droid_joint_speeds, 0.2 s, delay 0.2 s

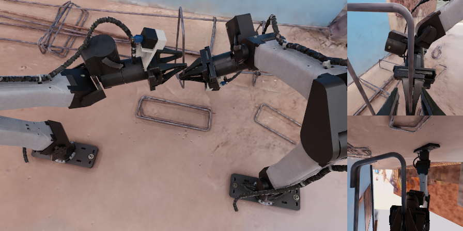R joints 26 98 65 -35 -69 113, 241 -19 187, -29 90 -34, -95 -31 -1, 5. L joints -46 70 32 36 17 2, 236 -8 260, 45 -89 -4, -89 -45 -2, 33. Camera -100 -58 713, 38 7 -92, 19 -98 0

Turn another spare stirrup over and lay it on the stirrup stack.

[-0.01, 0.00, 0.00, -0.01, 0.02, -0.01, 1.00, -0.01, -0.01, 0.00, -0.01, 0.00, 0.02, 1.00]
